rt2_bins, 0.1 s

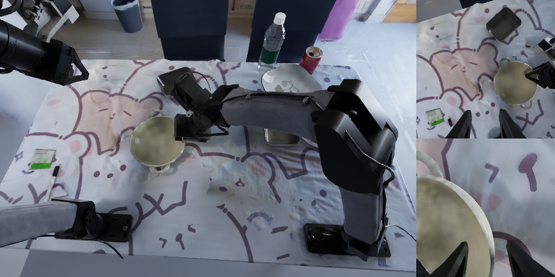R 269 110 49, 13 47 -87, 18 -88 -44, 48. L 270 299 310, 46 -12 -88, -27 -96 -1, 34. Camera -32 5 617, 46 5 -89, 5 -100 -3

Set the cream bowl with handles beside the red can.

0 128 128 128 128 128 128 123 128 128 128 128 128 128 161
